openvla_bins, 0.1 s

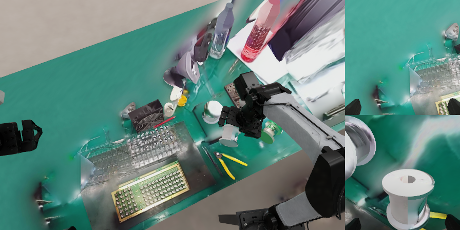R 217 49 774, -12 40 91, 94 35 -4, 93. L -372 47 525, -6 -7 100, 99 -13 5, 94. Camera 817, 0 -42 -91

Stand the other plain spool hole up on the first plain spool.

128 130 131 125 129 127 255 128 128 128 128 128 128 255
